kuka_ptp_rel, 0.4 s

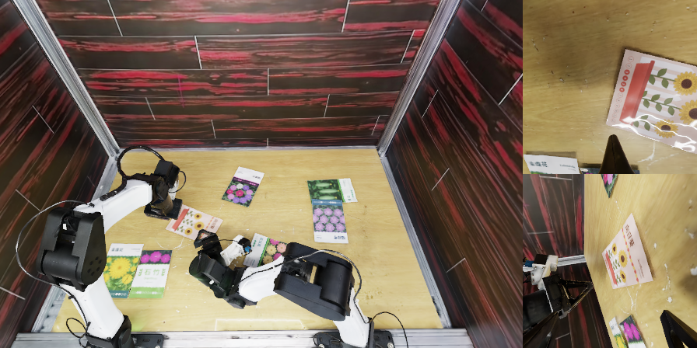R joints 69 115 55 29 40 111, 265 106 85, 83 39 -40, -35 -18 -92, 95. L joints -13 106 74 -46 -12 -4, 379 253 72, 24 16 -96, -11 -98 -19, 0. Camera -115 -64 883, 63 0 -77, -1 -100 -1

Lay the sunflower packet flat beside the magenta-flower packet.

R: PTP_REL {A1 -0.05, A2 0.01, A3 -0.16, A4 0.33, A5 -0.24, A6 -0.15}
R: GRIP(95.2)
L: PTP_REL {A1 1.72, A2 2.85, A3 1.76, A4 3.23, A5 6.10, A6 1.55}
